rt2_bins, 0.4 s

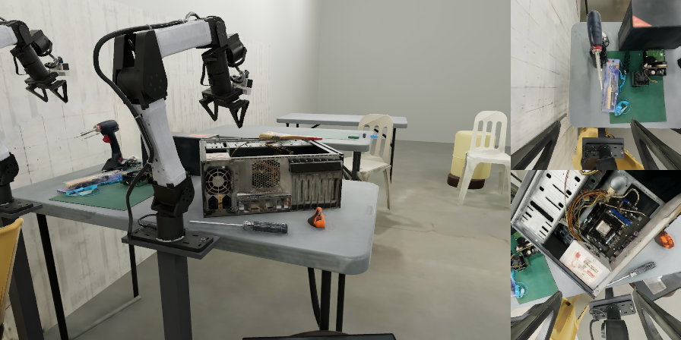R 252 -344 282, 36 1 -93, -31 -94 -13, 92. L 270 354 328, 48 0 -88, -1 -100 -1, 92. Camera -613 -773 393, 90 35 -26, 37 -93 0

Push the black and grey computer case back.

0 114 139 105 151 148 71 0 128 128 128 128 128 128 0
